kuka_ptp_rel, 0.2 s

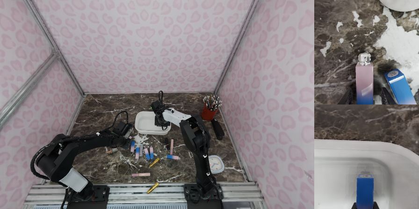R joints 30 121 88 -42 12 32, 415 -106 33, 32 -5 -95, -7 -100 3, 19. L joints -34 93 46 -23 -3 -8, 277 134 19, 30 -15 -94, -41 -91 1, 39. Camera -115 -56 885, 64 -1 -77, -1 -100 1

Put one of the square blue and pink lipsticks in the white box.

R: PTP_REL {A1 -0.09, A2 0.40, A3 -0.48, A4 0.75, A5 -0.17, A6 0.00}
R: GRIP(0.0)
L: GRIP(37.6)
